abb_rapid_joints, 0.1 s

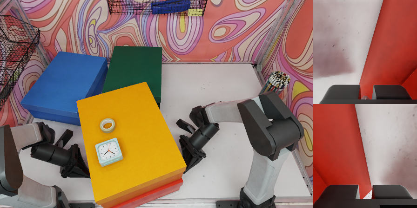R joints 23 109 54 -52 -50 -1, 133 -108 48, -48 63 -62, 7 -67 -74, 0. L joints 19 87 34 -59 41 2, 114 229 58, -6 -71 -70, 44 -65 62, 0. Camera -110 3 768, 60 -1 -80, -2 -100 1
T_ROB_R: MoveAbsJ [23.4,108.9,54.2,-52.4,-49.8,-1.1], vmax, fine, tool0;
T_ROB_R: g_MoveTo 0.0;
T_ROB_L: MoveAbsJ [19.0,86.8,33.9,-59.0,40.5,2.2], vmax, fine, tool0;
T_ROB_L: g_MoveTo 0.0;

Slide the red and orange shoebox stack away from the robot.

T_ROB_R: MoveAbsJ [24.4,109.7,53.1,-52.6,-51.8,-5.2], vmax, fine, tool0;
T_ROB_L: MoveAbsJ [17.5,88.9,31.5,-55.4,41.1,-3.5], vmax, fine, tool0;
